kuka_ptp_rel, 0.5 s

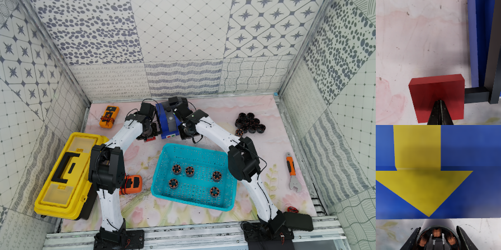R joints 37 136 123 -58 10 22, 454 -4 77, 34 6 -94, 22 -98 2, 43. L joints -16 119 95 -46 -9 -22, 465 199 70, 34 4 -94, 13 -99 0, 2. Camera -108 22 995, 56 -2 -83, -6 -100 -1

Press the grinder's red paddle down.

R: PTP_REL {A1 -0.49, A2 -4.24, A3 -0.82, A4 -3.84, A5 0.05, A6 0.10}
R: GRIP(31.9)
L: PTP_REL {A1 -0.01, A2 0.01, A3 0.01, A4 -0.02, A5 -0.02, A6 -0.08}
L: GRIP(1.9)
